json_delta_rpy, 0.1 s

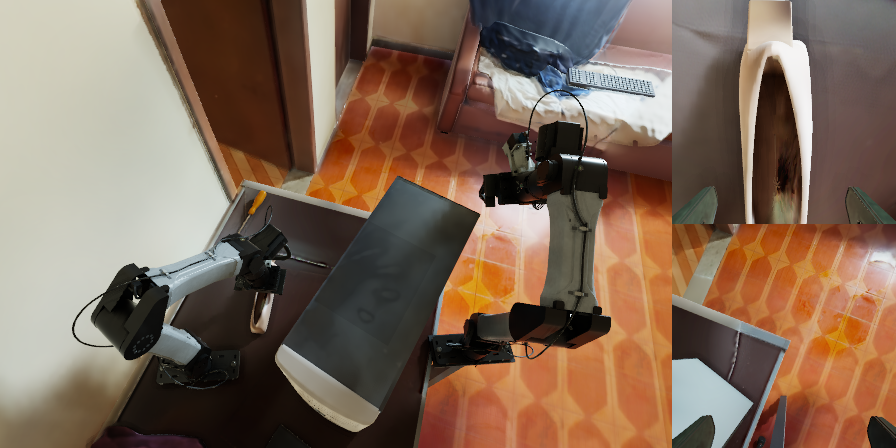R 271 -392 324, 49 1 -87, 1 -100 -1, 92. L 191 185 53, 8 -3 -100, -18 -98 1, 79. Camera -188 18 983, 52 -4 -85, -7 -100 0

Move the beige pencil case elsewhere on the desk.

{"left": {"position": {"x": 0.5, "y": -0.5, "z": -3.3}, "rotation": {"roll": -0.1, "pitch": -0.1, "yaw": 0.0}, "grip": 0.87}}
